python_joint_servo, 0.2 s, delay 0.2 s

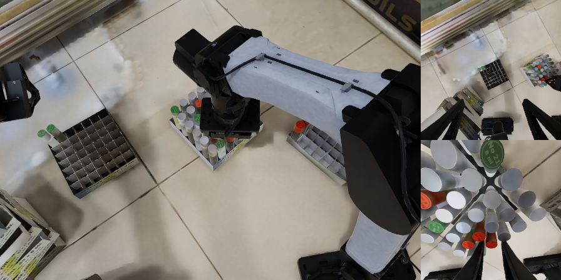R joints 33 105 79 -65 1 46, 276 -51 88, -1 -2 -100, -22 -98 2, 29. L joints 12 77 97 -82 7 10, 283 269 313, 48 -3 -88, -1 -100 3, 95. Camera 6 0 705, 40 -1 -92, -15 -99 -5
right.servo_j([0.579, 1.832, 1.373, -1.134, 0.012, 0.796])
right.gripper.move(0.029)
left.servo_j([0.211, 1.350, 1.695, -1.435, 0.130, 0.178])
left.gripper.move(0.095)

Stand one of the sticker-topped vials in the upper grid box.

right.servo_j([0.577, 1.834, 1.377, -1.128, 0.017, 0.794])
right.gripper.move(0.015)
